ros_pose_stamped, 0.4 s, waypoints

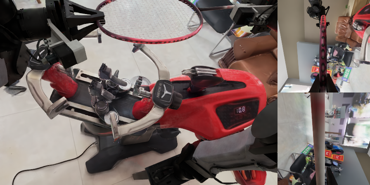R 350 -497 1242, 97 4 -22, 22 3 98, 12. L 350 -71 1228, -6 -100 4, -11 -4 -99, 11. Camera 47 -6 1479, 39 -30 -87, -34 -92 17
right_pose: {position: {x: 0.3498, y: -0.4968, z: 1.2422}, orientation: {x: 0.535, y: 0.569, z: 0.446, w: 0.437}}
right_gripper: {position: 0.0115}
left_pose: {position: {x: 0.3501, y: -0.0714, z: 1.2277}, orientation: {x: 0.017, y: -0.692, z: 0.719, w: 0.061}}
left_gripper: {position: 0.0106}

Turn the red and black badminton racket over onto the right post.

right_pose: {position: {x: 0.3498, y: -0.4968, z: 1.2423}, orientation: {x: 0.539, y: 0.570, z: 0.447, w: 0.431}}
left_pose: {position: {x: 0.3526, y: -0.0687, z: 1.2275}, orientation: {x: -0.174, y: -0.670, z: 0.706, w: -0.151}}
left_gripper: {position: 0.0000}
